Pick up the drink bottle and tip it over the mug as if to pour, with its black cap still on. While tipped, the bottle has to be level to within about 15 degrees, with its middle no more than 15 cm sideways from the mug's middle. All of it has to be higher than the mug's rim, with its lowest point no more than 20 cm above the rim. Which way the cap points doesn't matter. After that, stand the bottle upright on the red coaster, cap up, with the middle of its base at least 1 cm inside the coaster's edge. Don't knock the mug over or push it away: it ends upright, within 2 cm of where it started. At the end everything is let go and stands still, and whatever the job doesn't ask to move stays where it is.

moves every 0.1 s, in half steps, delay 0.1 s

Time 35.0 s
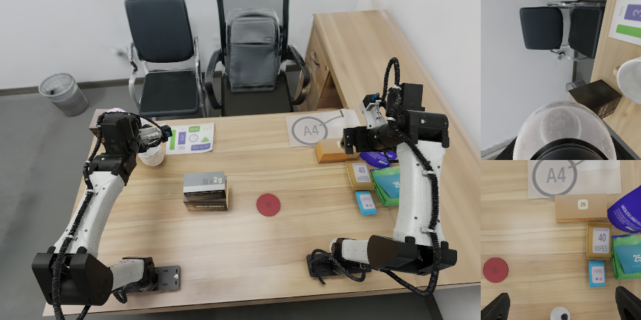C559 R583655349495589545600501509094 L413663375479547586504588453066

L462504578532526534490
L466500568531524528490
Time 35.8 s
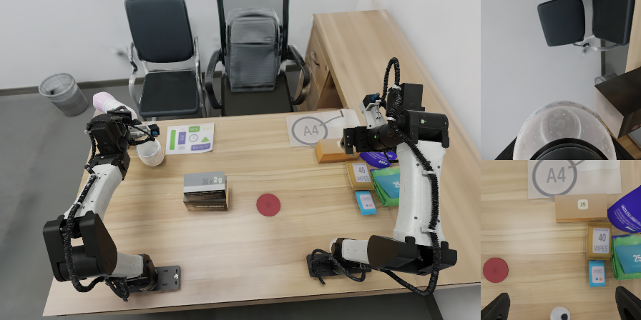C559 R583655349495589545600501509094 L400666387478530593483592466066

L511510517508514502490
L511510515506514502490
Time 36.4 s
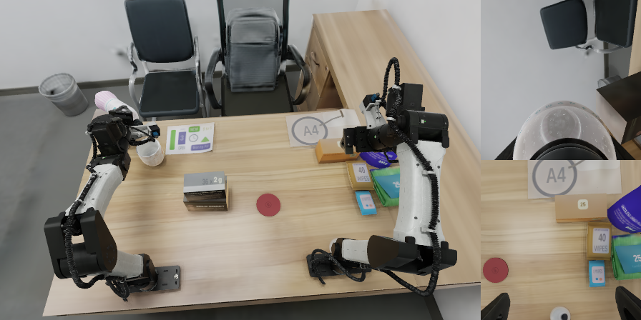C559 R583655349495589545600501509094 L401669388482530594481592467066

L504488506508504502490
L502484504508502502490
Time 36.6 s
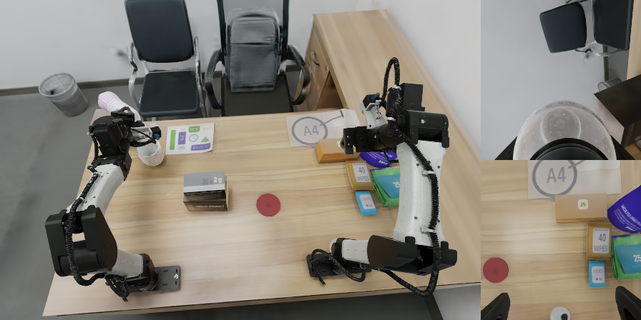C559 R583655349495589545600501509094 L402669389483529594480593468066

L500490502
hold
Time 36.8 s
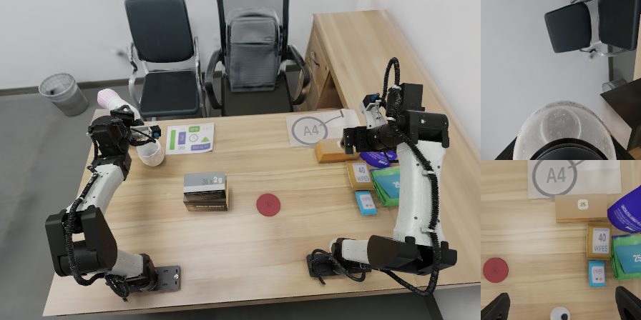C559 R583655349495589545600501509094 L402668389484526595479593470066

L498504498
L498506498
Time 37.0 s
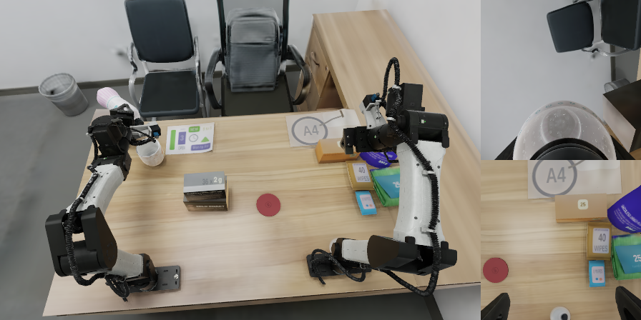C559 R583655349495589545600501509094 L402667389484526595479593471066

L500504498
L498504498
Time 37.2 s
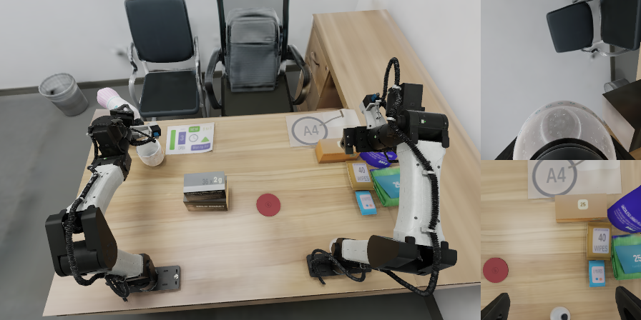C559 R583655349495589545600501509094 L402667389484526595479593471066

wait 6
L523486487494500496490
L547470477490500491490
L584454463483500483490
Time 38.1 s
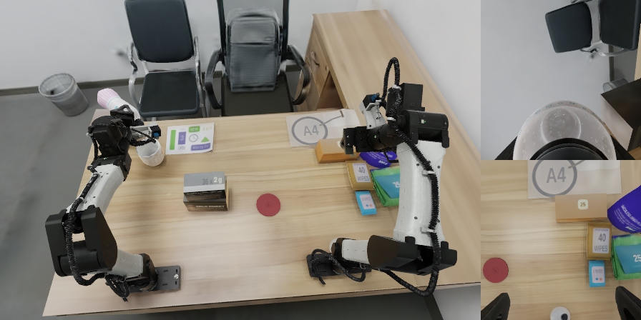C559 R583655349495589545600501509094 L403670388484530594480592467066

L615424452483500475490
L633410449482498467490
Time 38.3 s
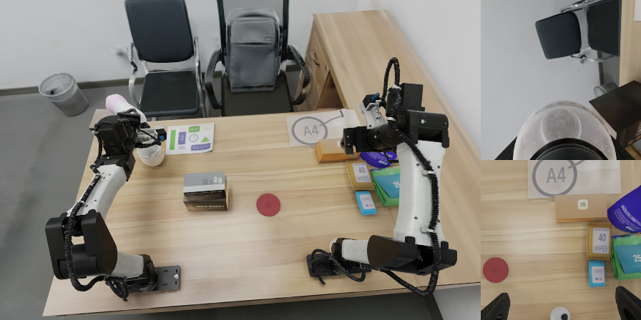C559 R583655349495589545600501509094 L410670387487536592481591462066

L633422445476494461490
L637458442464490456490
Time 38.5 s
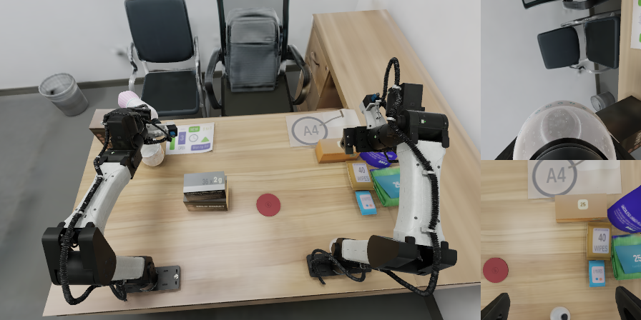C559 R583655349495589545600501509094 L423662384494539592486591460066

L642492438452488455490
L644520438446486455490
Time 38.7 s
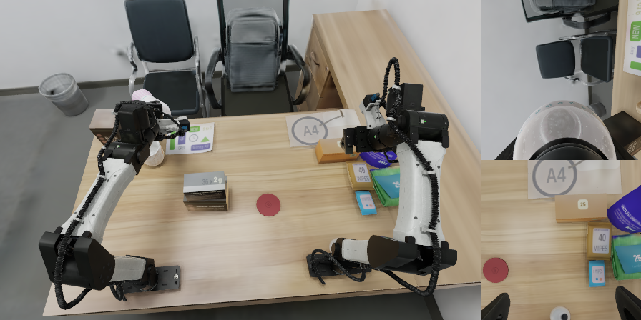C559 R583655349495589545600501509094 L440655380502547588496588453066

L645542444442486455490
L641562444440486457490
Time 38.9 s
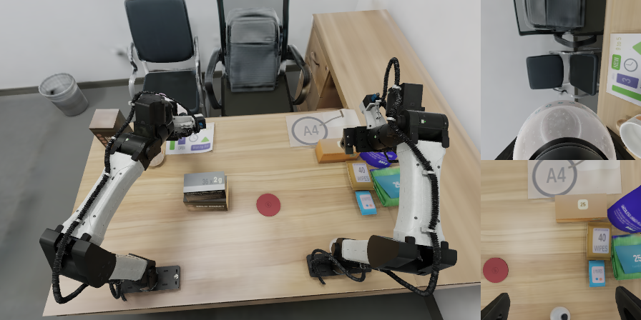C559 R583655349495589545600501509094 L454655377510556582505582444066

L639564442440484457490
L640558440444486457490
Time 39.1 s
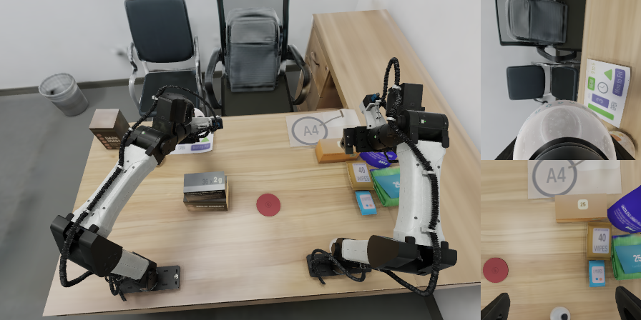C559 R583655349495589545600501509094 L464659375514564576511575435066

L644552438446486455490
L646556434447490453490
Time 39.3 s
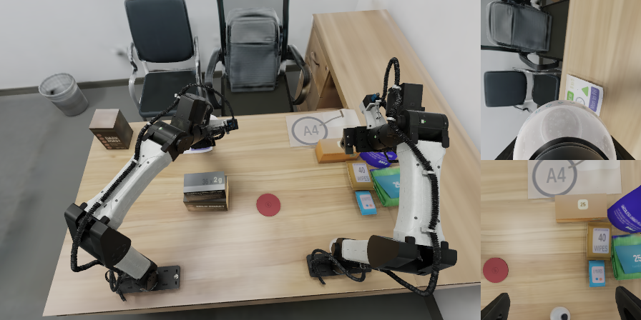C559 R583655349495589545600501509094 L476663372519570568519566427066

L650560430445492453490
L651566422445494453490
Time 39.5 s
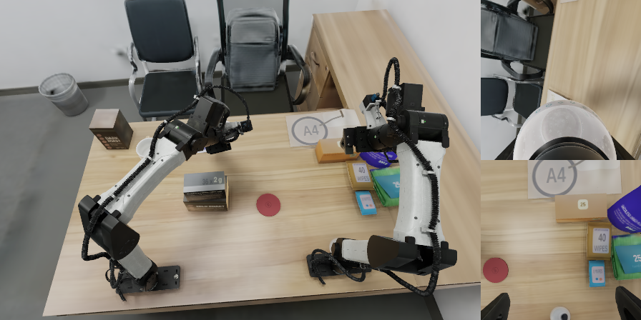C559 R583655349495589545600501509094 L488667368527575560526555420066

L651566416445494453490
L639566406447494453490
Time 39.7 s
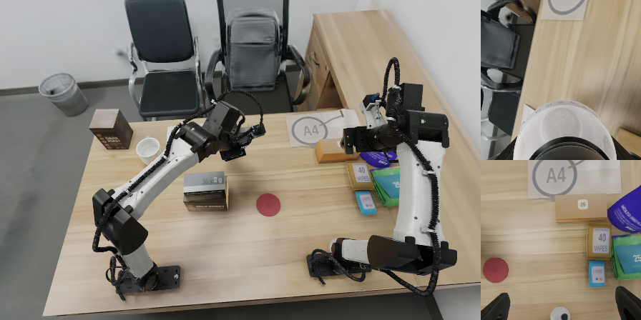C559 R583655349495589545600501509094 L500672363535579551530542414066

L634564403449496451490
L609562404454496455490
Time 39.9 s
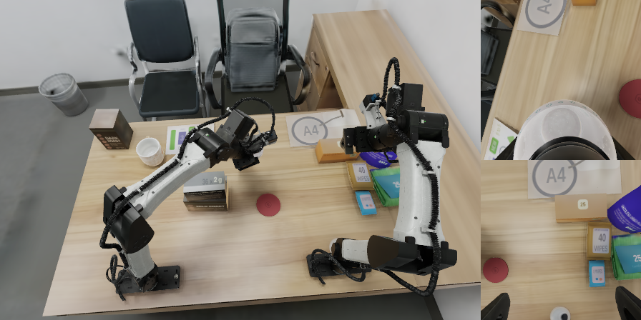C559 R583655349495589545600501509094 L510677356544580542534529410066

L589562407456496462490
L563548413468496470490
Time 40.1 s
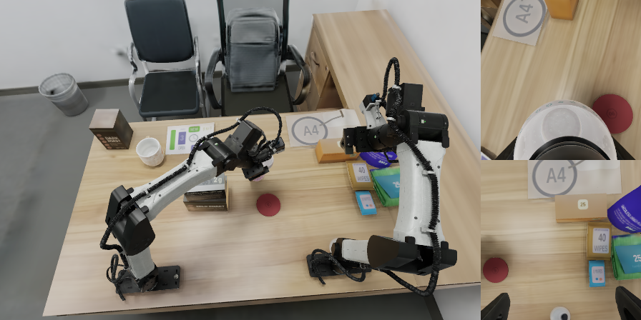C559 R583655349495589545600501509094 L518683349551579534536516408066

L543528418477496477490
L530508428485496479490
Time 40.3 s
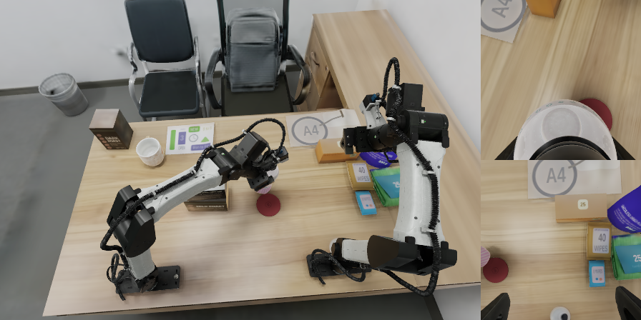C559 R583655349495589545600501509094 L522692341554580527537506407066

L522486435491496479490
L519474453495496480490
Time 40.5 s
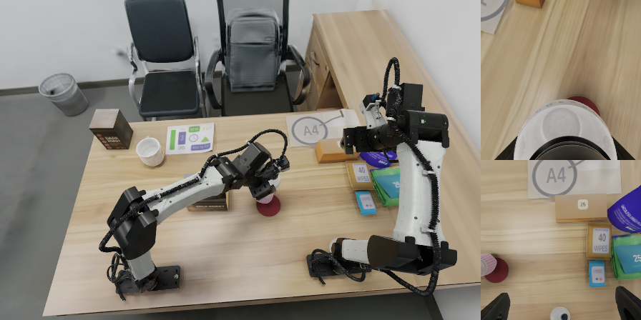C559 R583655349495589545600501509094 L523695338555580525537503407066

L514478469497496484490
L511488479497498488490
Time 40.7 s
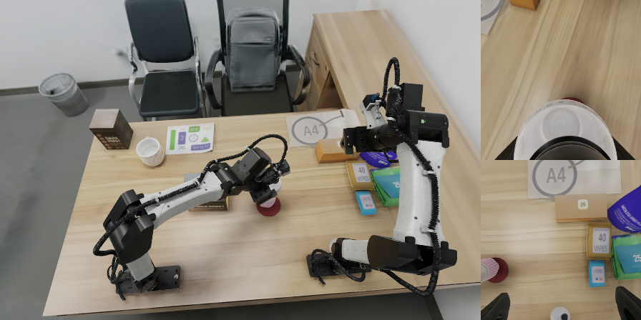C559 R583655349495589545600501509094 L524695335558578525538502408066

L507496482497498490490
L505498482496498492490
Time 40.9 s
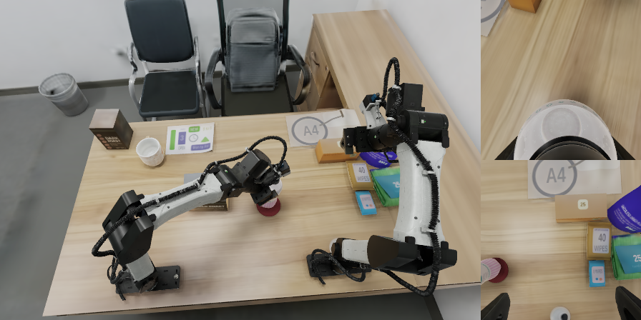C559 R583655349495589545600501509094 L524696335558577526539501408066

L505502482494498494490
L507504482494500496490
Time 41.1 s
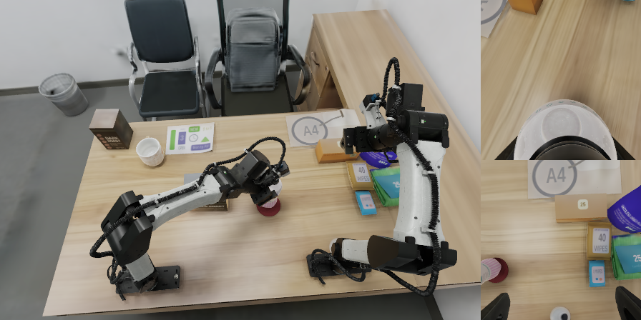C559 R583655349495589545600501509094 L524696335559576526539502408066

L507506482494500496490
L507506482494500496490
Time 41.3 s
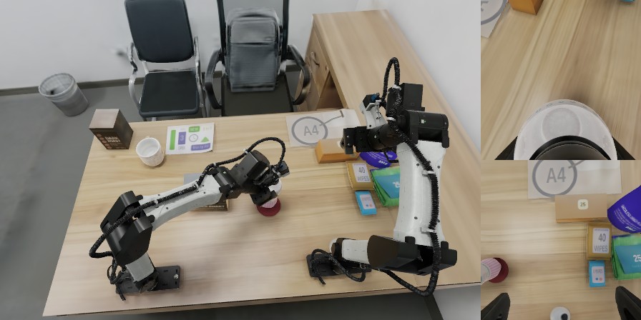C559 R583655349495589545600501509094 L524696335559576526539502408066

L507506484494500496490
L507506484494500496490
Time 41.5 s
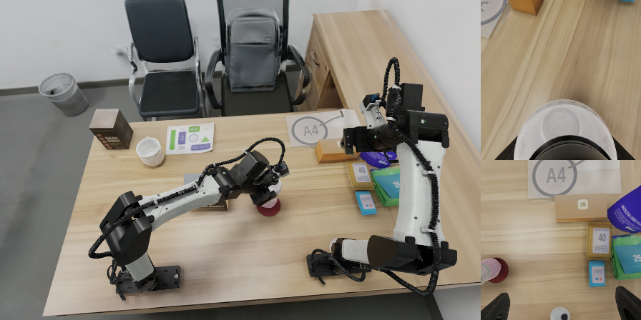C559 R583655349495589545600501509094 L524696334560576527539502408066

L507506484492500496490
L507506484492500498490
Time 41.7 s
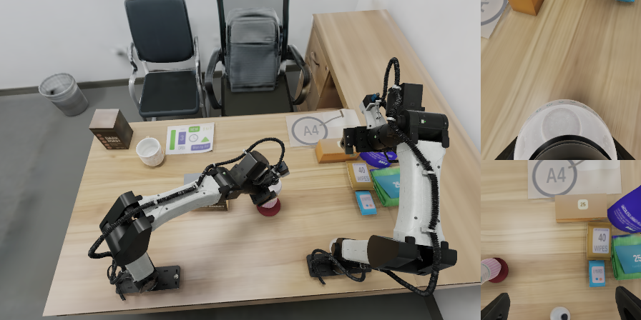C559 R583655349495589545600501509094 L524696334560576527539502408066

L507506484492500498490
L507506484492500498490
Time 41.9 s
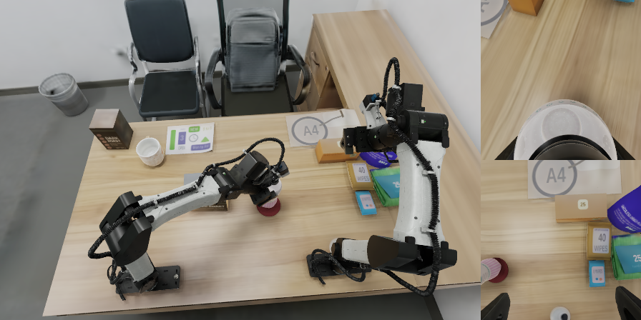C559 R583655349495589545600501509094 L524696335560575527539502408066

L507506484492500498490
L507506484494500498528
L507506484494500498528
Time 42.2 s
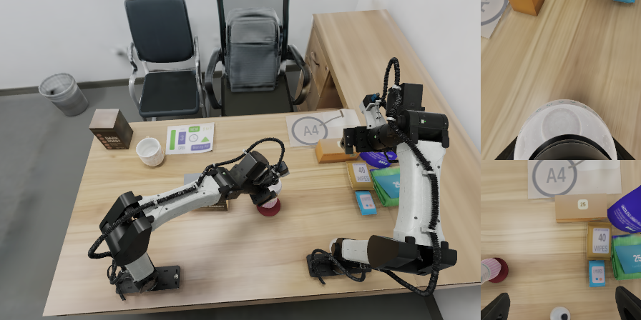C559 R583655349495589545600501509094 L524695335560575527539501408067

L505506484494500500524
L497510486494500504500
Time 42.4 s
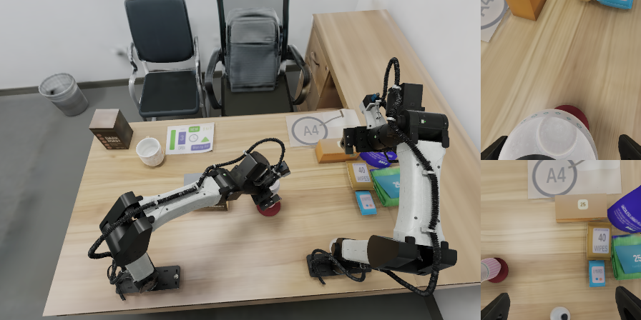C559 R583655349495589545600501509094 L525695334562574527539500408092

L490510491494500506500
L490512491496500506500
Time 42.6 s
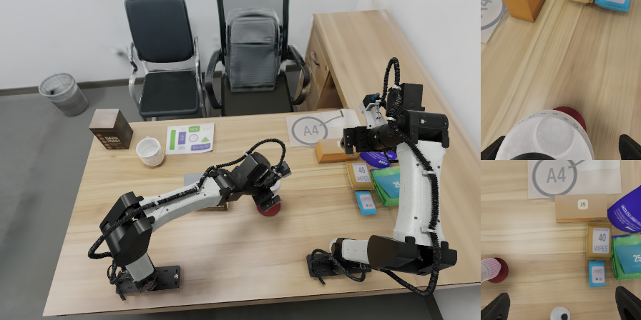C559 R583655349495589545600501509094 L526695334563573526540499408093

L469474482496502506500
L445434475496500506500
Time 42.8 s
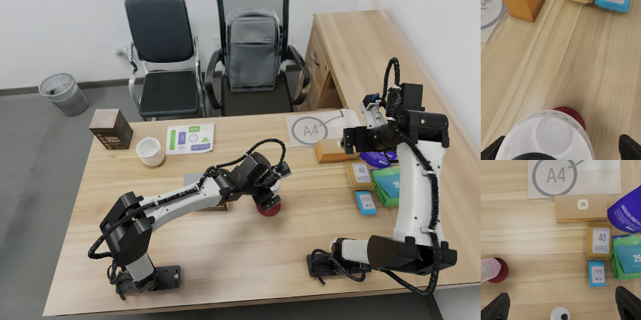C559 R583655349495589545600501509094 L526695333562574526540499408093

L428396468
L422366468
